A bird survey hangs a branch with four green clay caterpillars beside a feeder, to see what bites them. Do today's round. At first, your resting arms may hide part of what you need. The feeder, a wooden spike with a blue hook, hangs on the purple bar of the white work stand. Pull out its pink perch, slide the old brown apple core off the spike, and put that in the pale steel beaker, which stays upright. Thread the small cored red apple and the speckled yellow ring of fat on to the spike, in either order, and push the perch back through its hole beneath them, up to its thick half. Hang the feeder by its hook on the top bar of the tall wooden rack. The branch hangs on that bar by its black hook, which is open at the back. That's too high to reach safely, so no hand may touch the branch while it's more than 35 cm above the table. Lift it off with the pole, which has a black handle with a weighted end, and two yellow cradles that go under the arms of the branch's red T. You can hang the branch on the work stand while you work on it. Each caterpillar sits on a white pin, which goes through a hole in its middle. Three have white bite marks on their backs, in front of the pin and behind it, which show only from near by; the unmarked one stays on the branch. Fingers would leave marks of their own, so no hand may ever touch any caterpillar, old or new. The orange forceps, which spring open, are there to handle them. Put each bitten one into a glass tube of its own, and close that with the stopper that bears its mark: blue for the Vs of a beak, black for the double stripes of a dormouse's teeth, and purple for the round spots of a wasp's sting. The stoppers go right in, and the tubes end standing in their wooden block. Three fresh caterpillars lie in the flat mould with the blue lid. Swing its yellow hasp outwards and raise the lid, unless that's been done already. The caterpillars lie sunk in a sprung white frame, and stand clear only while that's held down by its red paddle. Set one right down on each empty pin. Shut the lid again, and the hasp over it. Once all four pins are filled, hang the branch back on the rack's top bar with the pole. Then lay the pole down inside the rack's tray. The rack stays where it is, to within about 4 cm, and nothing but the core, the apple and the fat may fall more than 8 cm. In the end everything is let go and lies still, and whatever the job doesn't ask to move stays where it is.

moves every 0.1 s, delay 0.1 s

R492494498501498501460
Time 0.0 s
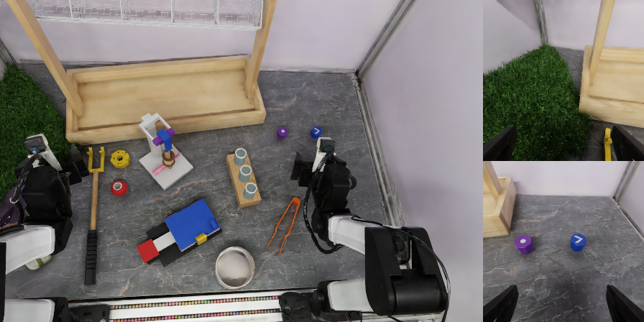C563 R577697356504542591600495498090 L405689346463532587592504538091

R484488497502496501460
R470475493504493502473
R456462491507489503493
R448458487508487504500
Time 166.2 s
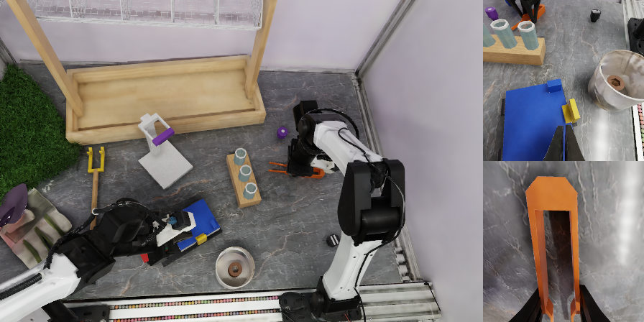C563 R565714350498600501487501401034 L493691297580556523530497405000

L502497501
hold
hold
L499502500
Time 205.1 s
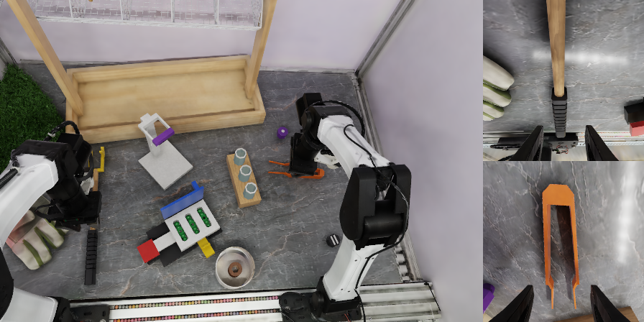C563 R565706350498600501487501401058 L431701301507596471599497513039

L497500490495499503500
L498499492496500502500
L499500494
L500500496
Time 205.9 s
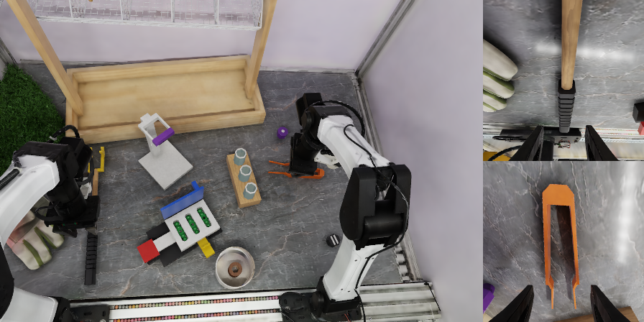C563 R565706350498600501487501401058 L430701298504594467599500514039

hold
L502508504502500499500
L503516507504501499500
L503516508504501499500
L503517509504501499500
L503517510504500499500
L502518508504500499500
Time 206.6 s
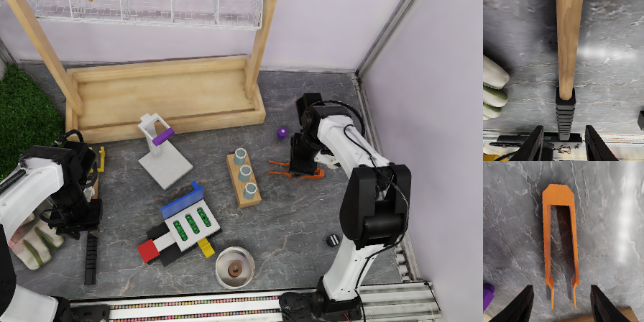C563 R565706350498600501487501401058 L431705298504594466599501513039

L502513507504500499500
L502510508504500499500
L502510508504500499500
L502511507503500499500
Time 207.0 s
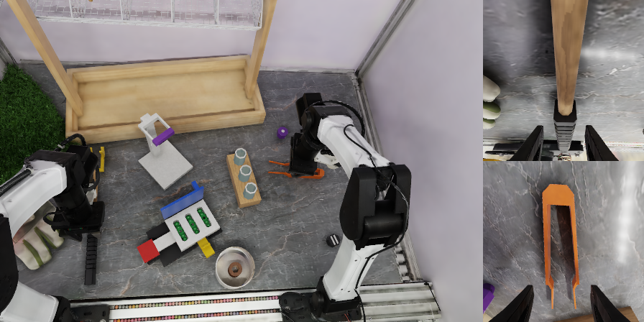C563 R565706350498600501487501401058 L431709297504594466599500513039

L502509506
L502509506
L501509505502500499500
L501509504
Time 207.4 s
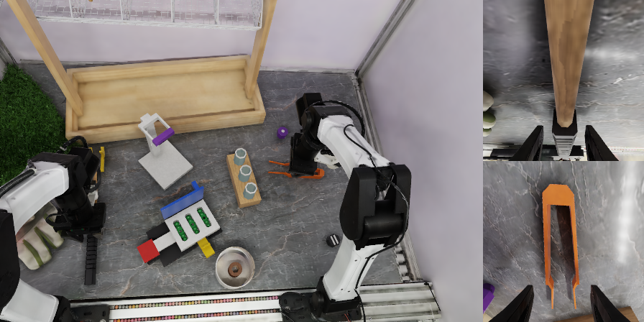C563 R565706350498600501487501401058 L431711297504594466599501513039

L501507505
L501504506503500499500
L501502506503500499500
L501502506503500499500
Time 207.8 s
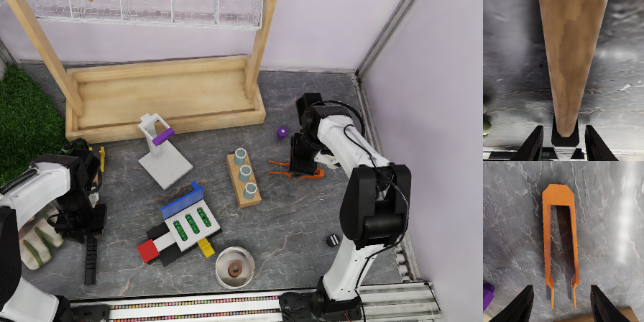C563 R565706350498600501487501401058 L431713297504594465599501513039

L501502506
L501501505
L501501503502500499461
L501500502501500500461
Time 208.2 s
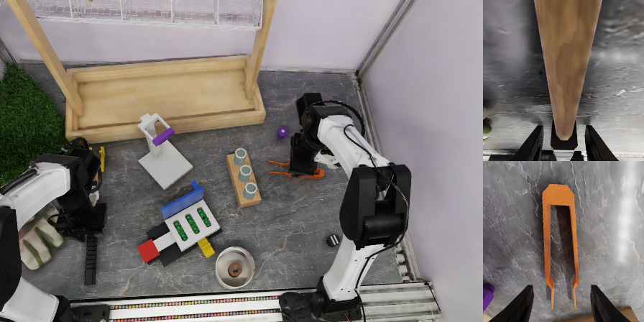C563 R565706350498600501487501401058 L431713298504594467599500513029

L500500501500500500482
L500500501501500500481
L500500501501500500481
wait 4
R499491497502497498481 L500491501
R499481495504494496481 L500482501
